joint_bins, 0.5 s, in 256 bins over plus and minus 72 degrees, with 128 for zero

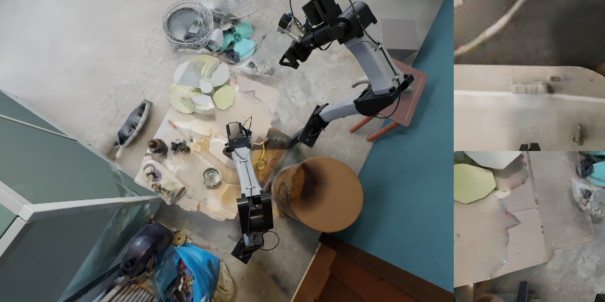R joints -14 77 98 -84 -7 -11, 275 -357 302, 46 1 -89, -1 -100 -1, 92. L joints -48 116 84 -56 -2 42, 259 27 34, 4 -1 -100, -100 0 -4, 4. Camera 212 169 974, 9 -14 -99, -85 -53 0

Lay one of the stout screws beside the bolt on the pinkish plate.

128 128 128 128 128 128 255 128 128 128 128 128 128 0
